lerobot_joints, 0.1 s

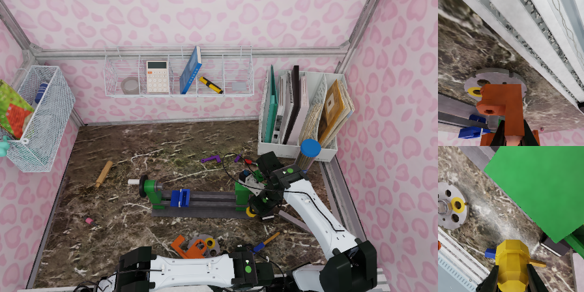R joints 18 79 69 -72 -15 -18, 225 -183 155, 2 29 -96, 61 -76 -22, 28. L joints -88 122 104 -90 -16 41, 58 -34 98, 26 31 -92, -74 67 2, 14. Camera -88 -45 979, 57 -3 -82, -5 -100 0
{"right_j1.pos": 18.4, "right_j2.pos": 79.0, "right_j3.pos": 68.6, "right_j4.pos": -71.9, "right_j5.pos": -15.4, "right_j6.pos": -17.6, "right_grip.pos": 30, "left_j1.pos": -88.1, "left_j2.pos": 122.3, "left_j3.pos": 104.3, "left_j4.pos": -89.7, "left_j5.pos": -15.9, "left_j6.pos": 41.5, "left_grip.pos": 15}

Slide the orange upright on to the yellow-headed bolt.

{"right_j1.pos": 18.4, "right_j2.pos": 79.0, "right_j3.pos": 68.6, "right_j4.pos": -71.9, "right_j5.pos": -15.4, "right_j6.pos": -17.6, "right_grip.pos": 0, "left_j1.pos": -87.9, "left_j2.pos": 122.7, "left_j3.pos": 101.8, "left_j4.pos": -85.6, "left_j5.pos": -15.9, "left_j6.pos": 41.4, "left_grip.pos": 0}
